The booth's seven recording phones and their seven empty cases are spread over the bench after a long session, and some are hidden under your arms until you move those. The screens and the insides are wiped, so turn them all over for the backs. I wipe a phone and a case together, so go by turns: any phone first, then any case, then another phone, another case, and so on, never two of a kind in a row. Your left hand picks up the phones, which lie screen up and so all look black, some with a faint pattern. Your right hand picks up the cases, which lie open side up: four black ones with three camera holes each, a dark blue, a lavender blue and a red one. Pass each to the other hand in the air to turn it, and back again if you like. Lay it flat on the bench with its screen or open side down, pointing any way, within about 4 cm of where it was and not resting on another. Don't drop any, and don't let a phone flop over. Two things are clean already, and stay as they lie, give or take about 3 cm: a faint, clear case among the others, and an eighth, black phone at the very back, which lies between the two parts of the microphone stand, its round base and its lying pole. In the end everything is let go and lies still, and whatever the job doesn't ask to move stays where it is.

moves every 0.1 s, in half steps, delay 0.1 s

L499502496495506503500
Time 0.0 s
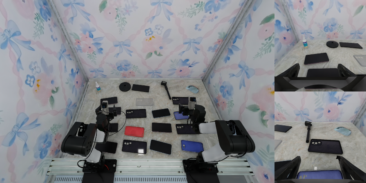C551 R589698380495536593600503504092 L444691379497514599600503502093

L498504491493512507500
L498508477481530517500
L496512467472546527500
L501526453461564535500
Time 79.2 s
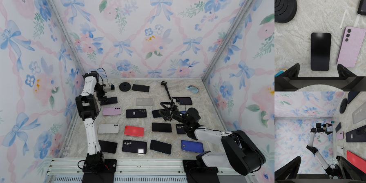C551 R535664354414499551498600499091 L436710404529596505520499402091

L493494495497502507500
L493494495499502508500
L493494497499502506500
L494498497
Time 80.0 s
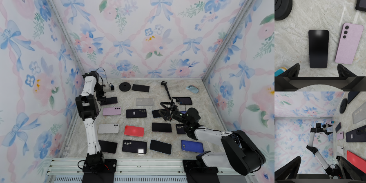C551 R535664354414499551498600499091 L434709402526597503519498402091

hold
hold
hold
hold
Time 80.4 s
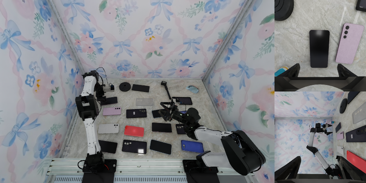C551 R535664354414499551498600499091 L434709403526597503519498402091

hold
L510514502
L518528503
L533552508
L545570510500502500500
L540556514
L526540515
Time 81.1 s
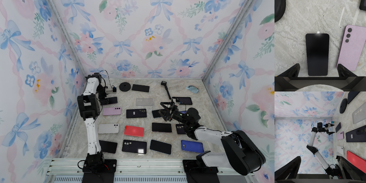C551 R535664354414499551498600499091 L439716402526597501516497401091

L510524514
L500518508
L500518502
L498518498
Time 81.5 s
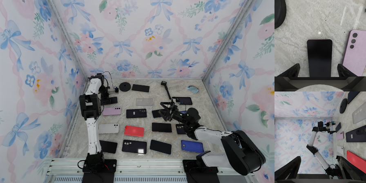C551 R535664354414499551498600499091 L442717405526597504516500401091

L501518496
L499518496
L499524496
L498528498
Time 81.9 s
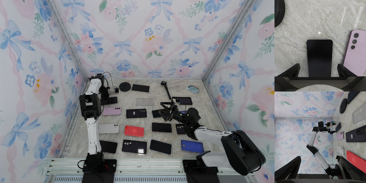C551 R535664354414499551498600499091 L442719404526597503516499401091

L500530500
L500530502
L499520504
L499510504
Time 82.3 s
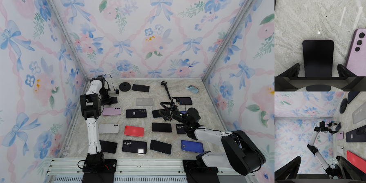C551 R535664354414499551498600499091 L442723404526597502517498401091

hold
hold
hold
hold
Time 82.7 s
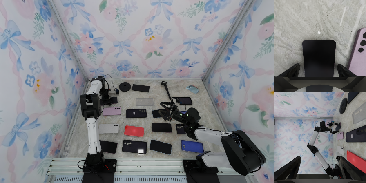C551 R535664354414499551498600499091 L442724404526597503517498401091

hold
L500500498500500500460
L500500498500500500460
L500498500500500500460
L500498500500500500460
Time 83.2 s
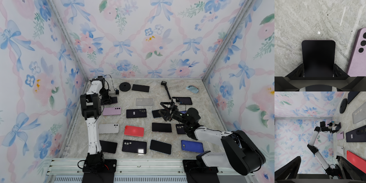C551 R535664354414499551498600499091 L442724404526597503517498401068

L500498500500500500460
L500498500500500500460
R493500497500504500500 L500482500
R483500495500510500500 L500468500
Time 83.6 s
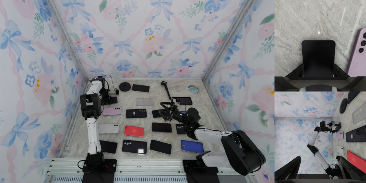C551 R535664354414499552498600499091 L442724404526597503517498402068

R459500488498524500500 L500430500
R442504483496538501500 L501390504502498498490
R434512483494554499500 L514376515509482496490
R438522494492568499500 L528382513511468494490
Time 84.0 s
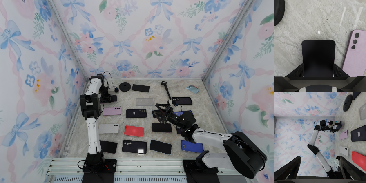C551 R525661348417496556496600501091 L441716406525597504518499402068

R448524508493578497500 L550404507513442484490
R454518520494582497500 L571396513523426476490
R479506527498572500500 L586382520533412466490
R497500526500560500500 L589370535545406456490
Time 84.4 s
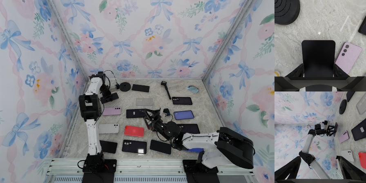C551 R509664343433500574498600498091 L447710402526596509544496410068

R516504523500542500500 L589370537549404444490
R519508520498528498500 L586372530549406436490
R512512510499514496500 L585374522545412425490
R503514505499508496500 L586372516544416417490
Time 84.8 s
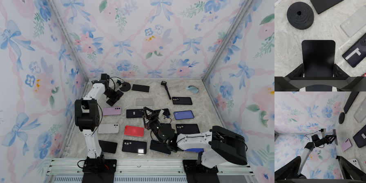C551 R510663346450498586495600500091 L461701398533587536582492444068

R498514502499504494500 L588376519541424410490
R496514501 L589378525541432404490
R496512501 L592378532537440399490
R496510501 L592378532534448394490
